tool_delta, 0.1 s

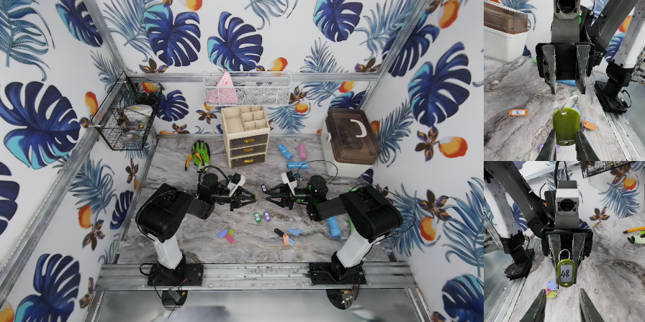R 109 715 386, -100 0 -1, -1 28 96, 33. L 47 737 383, 100 9 -5, -2 -30 -95, 21. Camera 892, 0 79 62, 100 0 0

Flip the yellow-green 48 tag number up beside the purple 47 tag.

R499502509500500501524 L500500500500500500493
